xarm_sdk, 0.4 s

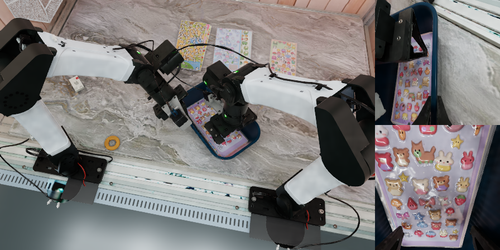R 175 -123 31, -3 -2 -100, 71 -70 -1, 87. L 175 -3 61, -25 -66 -71, -66 65 -37, 7. Camera -145 -60 725, 42 8 -91, 18 -98 0
right.set_servo_cartesian([174.8, -123.3, 31.0, -179.7, 2.0, 45.3])
right.set_gripper_position(809)
left.set_servo_cartesian([174.8, -3.2, 61.2, -152.6, -36.8, -151.7])
left.set_gripper_position(70)

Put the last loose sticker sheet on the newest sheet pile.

right.set_servo_cartesian([199.1, -99.3, 36.6, -177.9, 1.0, 45.3])
right.set_gripper_position(821)
left.set_servo_cartesian([182.4, -0.7, 57.4, -152.9, -35.0, -149.9])
left.set_gripper_position(0)
